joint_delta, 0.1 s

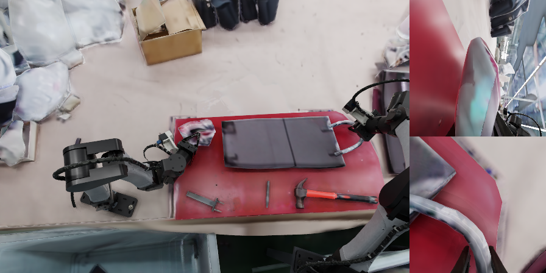R joints -8 132 109 -50 -16 -67, 519 -413 47, 33 23 -92, 85 -50 18, 23. L joints -56 103 22 62 -41 -100, 297 141 72, 94 -23 -25, 23 -10 97, 30. Camera 1 5 884, 35 13 -93, 29 -96 -2

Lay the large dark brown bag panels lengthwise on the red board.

R499507509482487493527 L499497510442463478527
